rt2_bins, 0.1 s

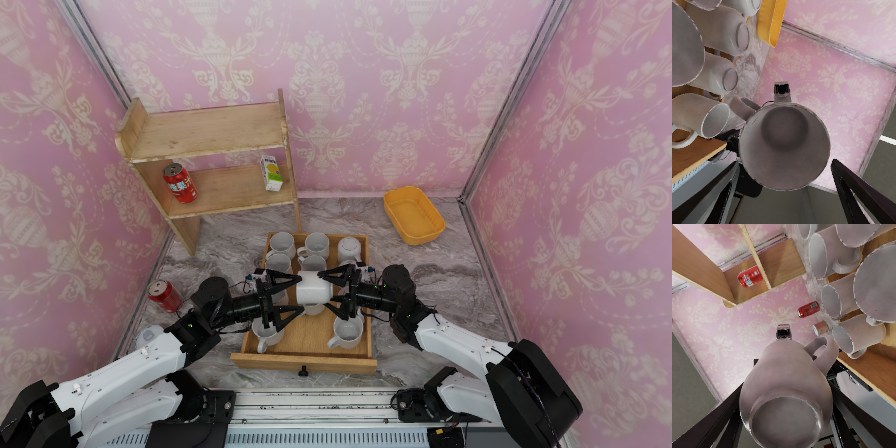R 218 -22 227, 25 96 -10, -39 1 -92, 76. L 194 39 237, 32 -94 -13, 34 -1 94, 94. Camera -125 -55 890, 63 0 -77, 0 -100 -1

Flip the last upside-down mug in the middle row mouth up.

0 128 128 128 128 128 128 88 132 125 125 129 130 127 1
